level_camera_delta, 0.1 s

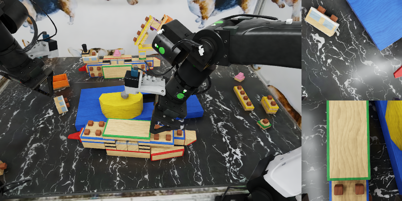R 14 358 339, -46 89 5, 9 -1 100, 87. L -309 330 421, 10 98 19, 89 -1 -45, 83. Camera 505, 0 67 74, 100 0 0

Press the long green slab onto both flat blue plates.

R495508501500500500501 L500500500500500500501
